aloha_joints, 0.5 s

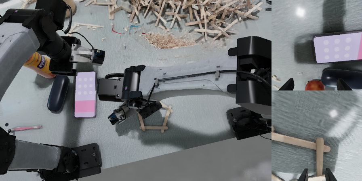R joints 70 114 78 -54 0 -39, 119 26 26, -1 -2 -100, 94 33 -2, 26. L joints -20 98 72 -65 0 89, 282 210 97, -1 1 -100, -95 32 1, 62. Camera 11 6 707, 22 6 -97, -23 -97 -11
[-0.343, 1.706, 1.253, -1.129, -0.003, 1.547, 0.65, 1.224, 1.996, 1.353, -0.949, -0.005, -0.682, 0.28]

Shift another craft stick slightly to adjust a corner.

[-0.343, 1.706, 1.253, -1.129, -0.003, 1.547, 0.64, 1.232, 1.754, 1.398, -1.221, 0.005, -0.675, 0.74]
